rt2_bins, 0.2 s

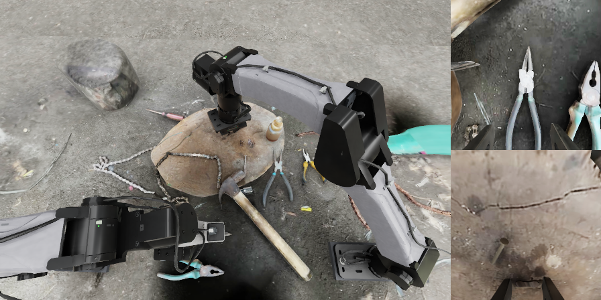R 338 -13 266, 0 0 -100, 42 -91 0, 30. L 52 66 295, 4 -40 -91, -100 -4 -3, 55. Camera 37 -12 808, 40 1 -92, 3 -100 0

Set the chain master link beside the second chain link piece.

0 125 125 132 128 126 151 176 128 128 128 128 128 128 104
